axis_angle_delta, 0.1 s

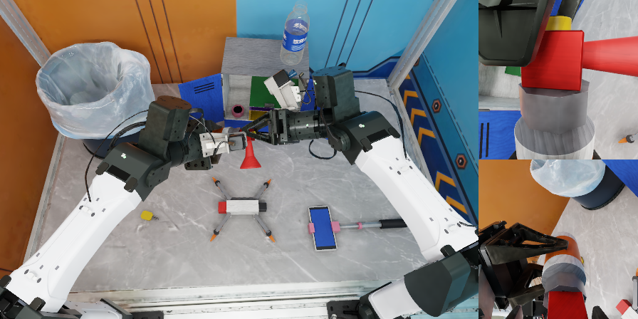R 355 -28 316, 18 90 -39, 46 -42 -78, 48. L 365 45 278, 55 -56 -62, -79 -10 -61, 44. Camera 2 18 860, 47 -3 -88, -5 -100 0

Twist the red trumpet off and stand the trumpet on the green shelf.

right position: 0.1 0.2 -0.8; rotation: -0.15 0.90 -0.40 0.9; gripper: 4.8
left position: 0.0 0.0 0.0; rotation: -0.49 -0.73 -0.48 0.1; gripper: 0.0
